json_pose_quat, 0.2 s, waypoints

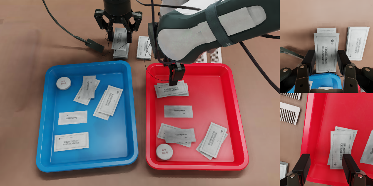R 454 -90 51, 0 0 -100, -98 -18 0, 58. L 589 62 58, 1 1 -100, -9 -100 -1, 46. Camera -3 -5 702, 51 1 -86, 0 -100 -1
{"right": {"position": [0.454, -0.090, 0.051], "rotation": [0.001, 0.769, -0.640, 0.002], "gripper": 0.058}, "left": {"position": [0.589, 0.062, 0.058], "rotation": [0.006, -0.999, 0.046, -0.007], "gripper": 0.046}}

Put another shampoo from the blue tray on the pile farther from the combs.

{"right": {"position": [0.449, -0.095, 0.050], "rotation": [0.003, 0.767, -0.642, 0.000]}, "left": {"position": [0.595, 0.061, 0.050], "rotation": [0.003, -0.999, 0.036, 0.001], "gripper": 0.035}}
